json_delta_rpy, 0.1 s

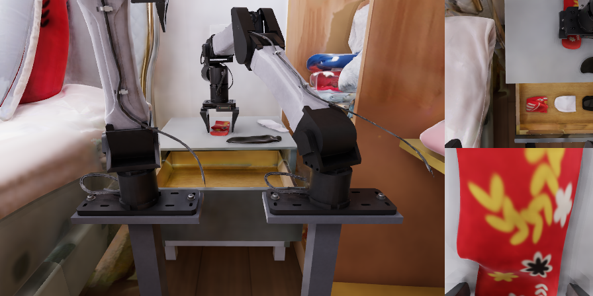R 454 39 337, -2 0 -100, -3 -100 0, 74. L 270 201 638, 47 -1 -88, -3 -100 0, 91. Camera -409 -1 594, 93 4 -35, 3 -100 -3

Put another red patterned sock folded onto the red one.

{"right": {"position": {"x": 0.0, "y": 0.3, "z": 0.6}, "rotation": {"roll": 0.0, "pitch": 0.2, "yaw": 0.0}, "grip": 0.73}, "left": {"grip": 1.00}}
